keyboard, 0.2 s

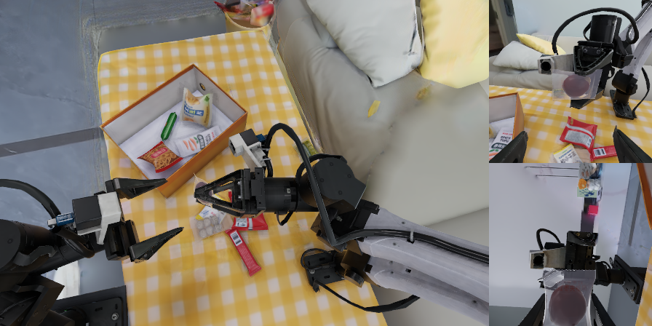R -29 369 79, -100 -1 -3, -1 100 2, 41. L -91 392 65, 92 3 39, 39 -4 -92, 81. Camera 612, 9 93 35, 100 -9 0

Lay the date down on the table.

R> f1 x3 L> r1
